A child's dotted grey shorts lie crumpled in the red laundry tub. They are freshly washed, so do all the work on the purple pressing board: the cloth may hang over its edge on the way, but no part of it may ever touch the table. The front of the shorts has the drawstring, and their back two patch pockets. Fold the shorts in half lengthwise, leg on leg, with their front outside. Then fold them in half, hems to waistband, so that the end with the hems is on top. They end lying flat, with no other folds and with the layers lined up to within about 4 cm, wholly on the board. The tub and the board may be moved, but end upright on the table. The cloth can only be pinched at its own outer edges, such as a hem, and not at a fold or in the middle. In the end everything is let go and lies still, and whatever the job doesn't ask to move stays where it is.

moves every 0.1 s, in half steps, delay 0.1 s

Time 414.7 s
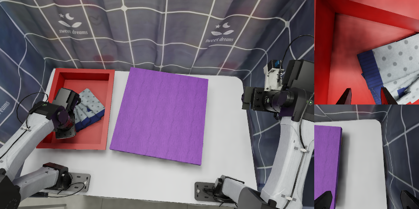C566 R584655327506588547599499490093 L414712320479597514484483597039

L511548514
L510550512
L508546509
L505542505
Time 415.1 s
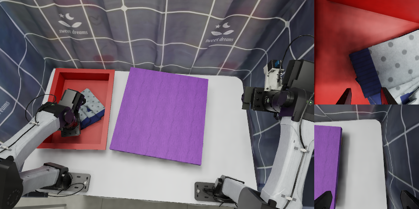C566 R584655327506588547599499490093 L416720323480597514485483597039

L503532504
L500524502
L500514500
L500506500
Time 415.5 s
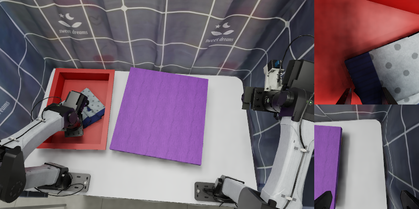C566 R584655327506588547599499490093 L416725324480597514485483597039

hold
hold
hold
hold
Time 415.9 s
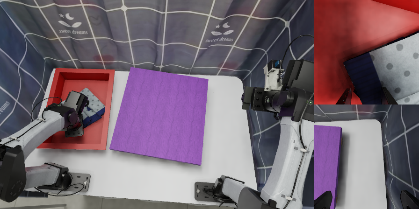C566 R584655327506588547599499490093 L416725324480597514485483597039

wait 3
L497496496
L497490496
L497490496
L498490498
L500490502
L500490502
L498490502
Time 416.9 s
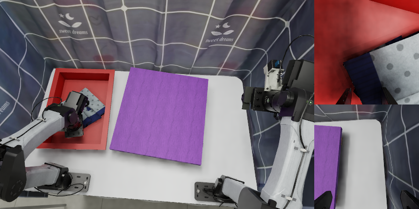C566 R584655327506588547599499490093 L416725323479597513485484598039

L501490504
L501492506
L501492508
L501494508
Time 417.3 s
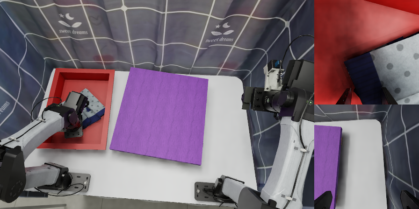C566 R584655327506588547599499490093 L416725322479597512485485598039

L501494506
L501494506
L501496506
L501496506
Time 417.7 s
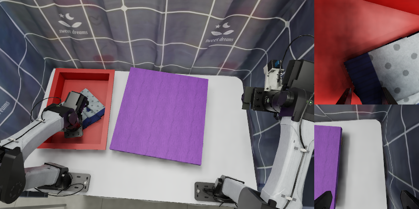C566 R584655327506588547599499490093 L416724323479597513485484598039

L501496506
L501498504
hold
hold
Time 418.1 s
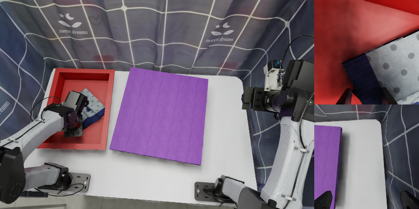C566 R584655327506588547599499490093 L416724323479597513485483597039

hold
L500500500500502500462
L500500500500502500462
L500500500500502500487
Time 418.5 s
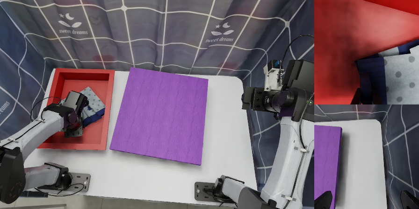C566 R584655327506588547599499490093 L416724323479597513485483597013

L500500500500502500488
L500500500498502500488
hold
hold
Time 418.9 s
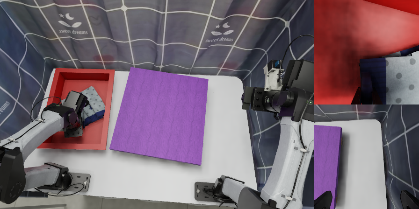C566 R584655327506588547599499490093 L416724323479597513485483598013

hold
hold
hold
hold
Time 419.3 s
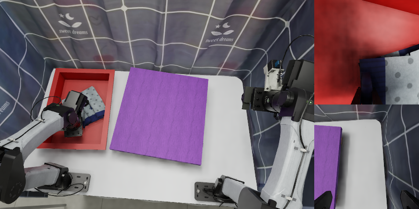C566 R584655327506588547599499490093 L416724323480597514486483598013

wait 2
R491500497502496502460 L502464498487504486490
R485500496507492503460 L506428499477506471490
R475496494511488504479 L515386516485520458490
R464486492519484505500 L527366526497534448490
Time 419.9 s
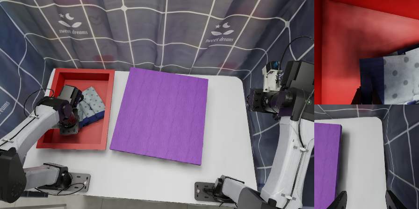C566 R583657326504589546600500491053 L415715322486599504485494599013

R460482491521480507500 L538358532514552449490
R454482490522478509500 L545350539530562450490
R454484494520476509500 L551350540540570461490
R452486494520476509500 L549352540544574472490
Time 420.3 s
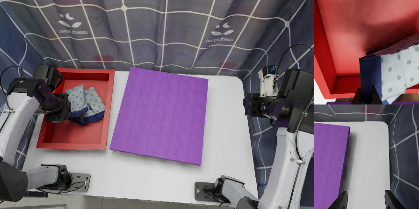C566 R578657324498584554600503499051 L420688329513599511509488599013

R452486494520476509500 L552358542547578488490
R450486492522476509500 L548362545548580498490
R452484492522476509500 L539394536542578509490
R452486490520476509500 L533424527538578518490
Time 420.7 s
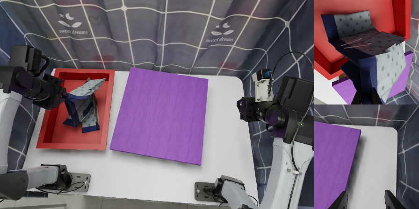C566 R574657323491580559600506507051 L425667335524593527539466585013

R452486492520476509500 L521454515528576534490
R450486492520476509500 L512470508524574547490
R450484492520476509500 L499482508522570557490
R452484490520476509500 L489486510521566563490
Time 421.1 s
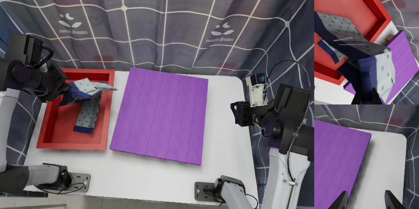C566 R568657322482575564598509517051 L430657337523592531573463557013

R452484490520476509500 L486486511521564565490
R452486490520476509500 L484486511523564567490
R452486490520476509500 L482484511522562569490
R451486488520476509500 L482480511520562572490
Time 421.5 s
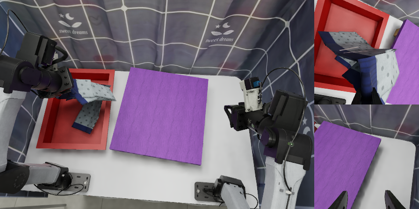C566 R562657320473568568596511528051 L431655337505593537597487519013

R451486488520476509500 L480476512520560572490
R453486488520476509500 L480476514519558574490
R453486488520476509500 L480476514517558576490
R453486486518476509500 L480474514519558576490
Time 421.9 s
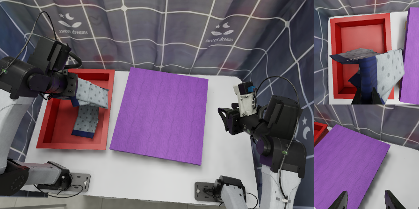C566 R556656319464561570592511537051 L432653338489588546597519485013

R453486486518474509500 L480470514519556576490
R453486486520476509500 L479470510517556576490
R453486486520476509500 L478466504513556579490
R453486484518476509500 L482460501511556579490
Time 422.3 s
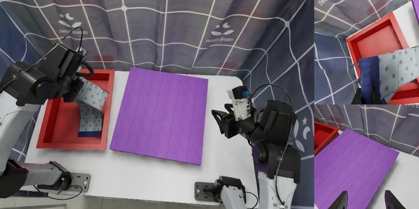C566 R550656318455554571588510547051 L432648339478578558576551459013

R455486483516476510500 L488452500509556580490
R455488483516476510500 L492448501509556580490
R455488483516478510500 L494442503509554578490
R454488481516478510500 L496436503511554577490
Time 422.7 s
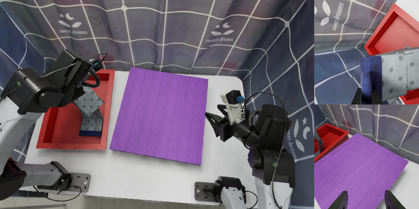C566 R545656317448548570583508556051 L433644339472569566541571443013

R456488481516478510500 L496432501509550580490
R459490483514480512500 L494430499510546582490
R459490483514480512500 L494428499510544583490
R456490481512478512500 L496426499510542583490
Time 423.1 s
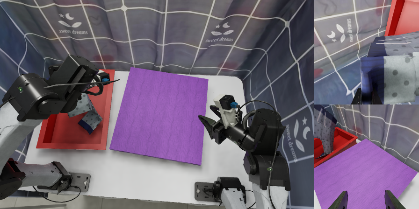C566 R540656315440540569577505564051 L436637340469557576494579439013

R458490481512478510500 L508410497518550570490
R458490481512478510500 L517394495522556557490
R458490481514480510500 L536376488524564547490
R460490478514480510500 L556370484523570541490
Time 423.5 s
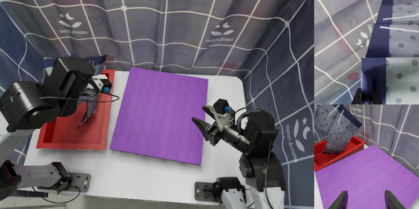C566 R534655314432533565570502572051 L441623341479541589456578454013

R466492481510484511500 L565392489516564532490
R473492484508486509500 L563422489511554527490
R482492487503490508500 L552464497504536522490
R488492490501492506500 L539492502500522514490
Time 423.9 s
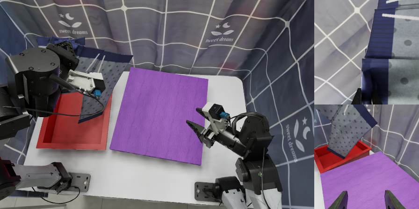C566 R529655312426527562564500577051 L448605339502529596437575478013

R492492491501494504500 L523502502499512506490
R492490491503494504500 L512500500500506502490
R495490493503496504500 L510498500
R495490493 L508498501
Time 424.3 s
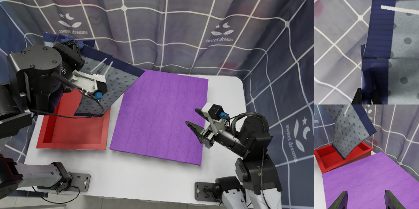C566 R529655311425526561563500577051 L451605340506530595431571482013

R495492493 L508498501
R497494494 L506498499
R497498496 L504500499
hold
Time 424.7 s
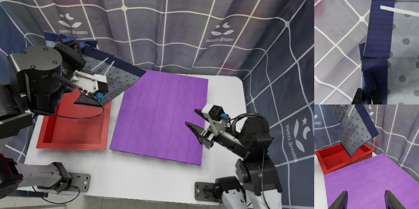C566 R528654311424525560562500578051 L452605340507530595431571483013

hold
hold
hold
hold
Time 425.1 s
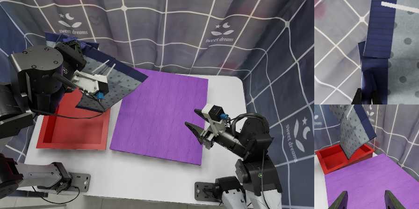C566 R528654310424525560562500578051 L452605340508530595431571483013

hold
hold
hold
hold
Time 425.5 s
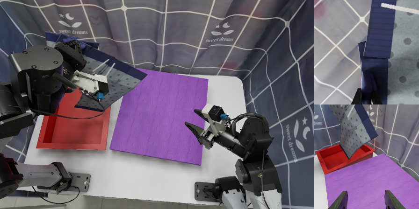C566 R528654310424525560562500579051 L452605340508530595431571483013

hold
hold
hold
hold
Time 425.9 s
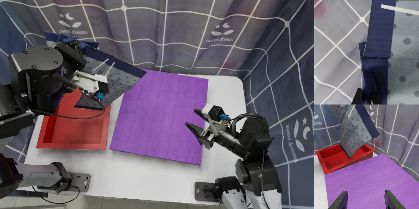C566 R528654310424525560562500579051 L452605340508530595432571483013

hold
hold
hold
hold
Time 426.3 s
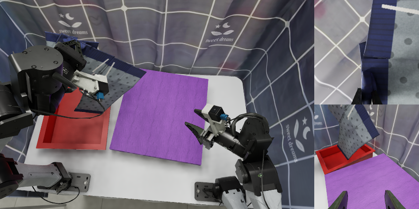C566 R528654310424525560562500579051 L452605340508530595432571483013

hold
hold
hold
hold
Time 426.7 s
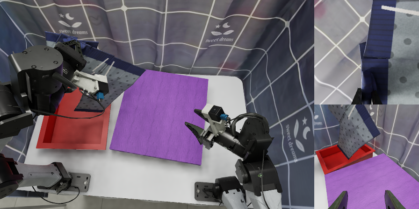C566 R528654310424525560562500579051 L452605340508530595432571483013

hold
hold
hold
hold
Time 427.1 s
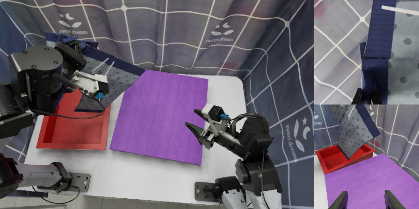C566 R528654310424525560562500579051 L452605340508530595432571483013

hold
hold
hold
hold
hold
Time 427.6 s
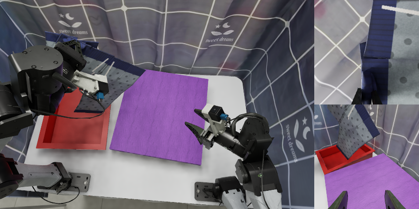C566 R528654310424525560562500578051 L452605340508530595432571483013

hold
hold
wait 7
R498490535500492502522
R497482567502484502522
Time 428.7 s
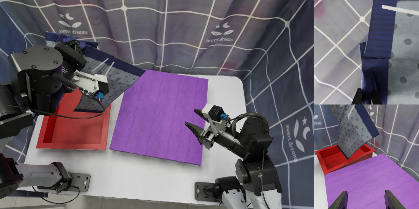C566 R528654311424524560562500579056 L452605340507530595432571483013

R489476605501470504510
R481458617507458507500
R469444617512446510500
R460444612514440512500
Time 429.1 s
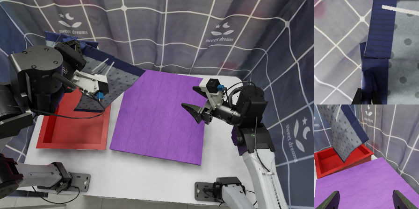C566 R526654334416526547550506586072 L452605340507530595432571483013

R445440607521432515500
R436446602523426516500
R419458574521418519500
R403462551528414522500
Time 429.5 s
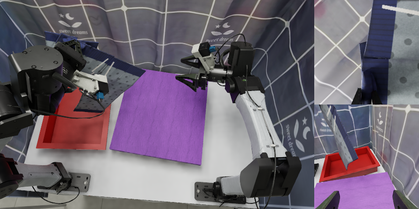C566 R517650355404521517520512597072 L452605340507530595432571483013

R399468517537430524500
R403474502554450531500
R414488474539472526500
R422502458512482520500
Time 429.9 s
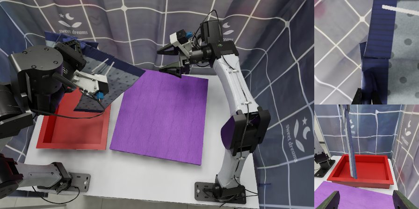C566 R499650360401511491489486598072 L452605340507530595432571483013

R438520448475490506500
R447514450459496499500
R460504466469500497500
R470498477477502498500
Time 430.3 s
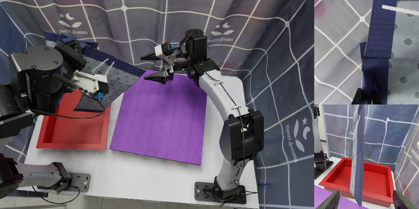C566 R488655353401507485484490598072 L452605340507530595432571483013

R488490488485502496500
R499488492489502498500
R503482495
R503478495
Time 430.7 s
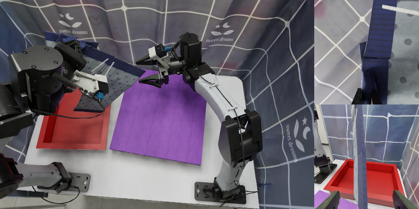C566 R486657352401508485485497599072 L452605340507530595432571483013

R503480493
R503480493
R503480495
R503484495
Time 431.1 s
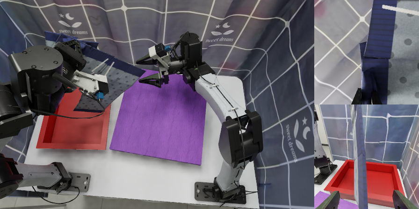C566 R486656352401507485485498599072 L452605340507530595432571483013

R502492498
hold
hold
hold
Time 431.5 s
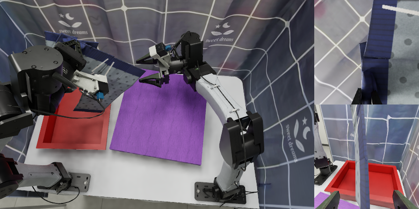C566 R486654351401507485485497599072 L452605340507530595432571483013

R500498502500500500460
R500498502500500500460
R500498502500500500460
R500498502500500500468
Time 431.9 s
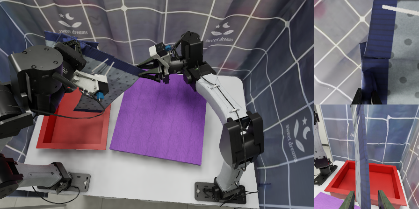C566 R486654351401507485485497599021 L452605340507530595432571483013

R500498502500500500480
R500498502500500500487
R500498500500500500487
R500498500502500500487
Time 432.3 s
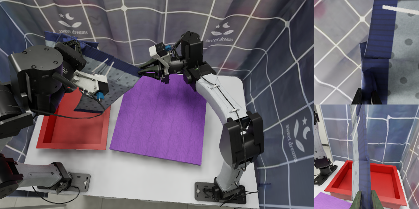C566 R486654351401507485485497599014 L452605340507530595432571483013

hold
hold
hold
hold
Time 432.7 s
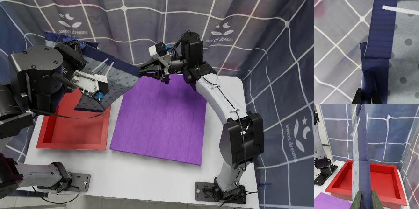C566 R486654351401507485485498599014 L452605340507530595432571483013

hold
hold
hold
hold
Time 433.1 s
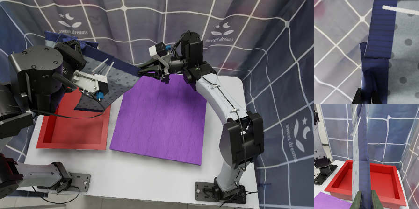C566 R486654351401507485485497599014 L452605340507530595432571483013

hold
hold
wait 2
R524476498509508494490 L512498500499502494490
R548450496519514491490 L524496500496504487490
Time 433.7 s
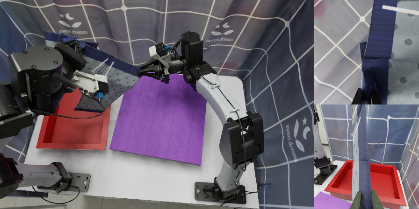C566 R486655351402509485485502599014 L452604340508530595432571483013

R576410493546522486490 L545494503492506479490
R599384496568526484490 L560502506488508476490
R607380498583530478490 L573506510485510470490
R608392500587532473490 L577508511484510466490
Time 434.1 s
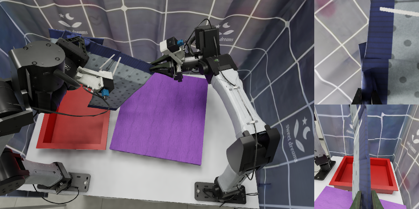C566 R501639348402521501498487599014 L458601340513530594440578483013

R608410504584534468490 L580508515483512462490
R611422508579538464490 L580510519483514460490
R609432510577540461490 L579512523481516459490
R605440509572542459490 L576514528479516459490
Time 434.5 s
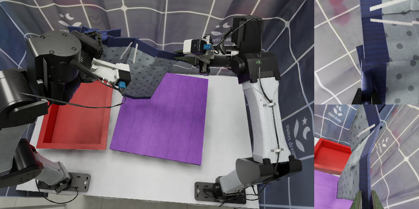C566 R519622347410530532512446584014 L469600343523531592456588481012

R595452510570544460490 L570514533479516459490
R591462511566544460490 L566518540479514459490
R581482513560546461490 L560520543479516459490
R574502520556548462490 L558516545479516459490
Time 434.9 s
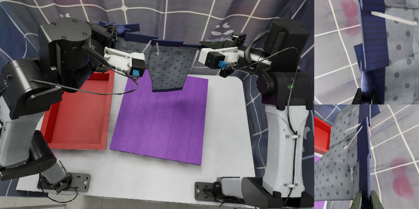C566 R531610345424526559514417554014 L477600347533531589472593478012

R564518528553550463490 L550518546479518459490
R558528531549552463490 L551522550477518461490
R551546560524542474490 L547542571479516471490
R543562588501528484490 L547554596483514481490
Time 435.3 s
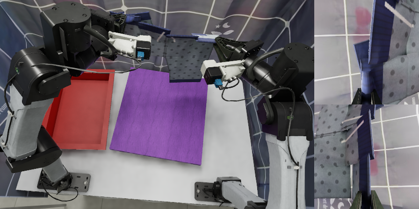C566 R540606345443511582506402517014 L482598355544527586493596474012

R537582622487516492490 L543578610483512493490
R530600641481510497490 L544598616480510501490
R526610640480506499490 L538612607476510504490
R521612626480504501490 L532610596476508504490
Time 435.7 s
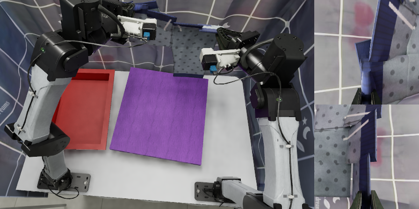C566 R544614360450514586503401517014 L487606372547529584498595469012

R516618584480502503490 L518606560476508504490
R513624551482502503490 L514610532475506506490
R506628525480500503490 L505614507473506509490
R505628515480500503490 L494594491479504506490
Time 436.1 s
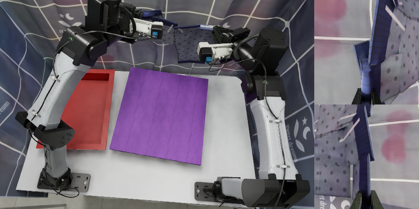C566 R546630372452519585503403524014 L491629384545543578491589456012

R500606486478500504490 L483564460486504500490
R497588460475498506490 L477550435488504498490
R492556426479498506490 L475536403488504498490
R484536407481498507490 L477526386489502496490
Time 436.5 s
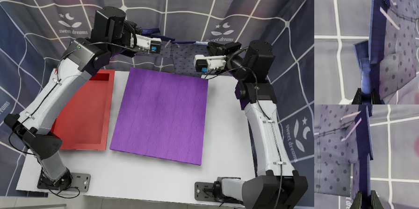C566 R546643369452528583503406533014 L488639378544549575489586450012

R480544394477496508490 L480534371491502495490
R478560392473496509490 L476550370491500497490
R474582395469496509490 L470572373488498500490
R474592397469494509490 L470586379488496502490
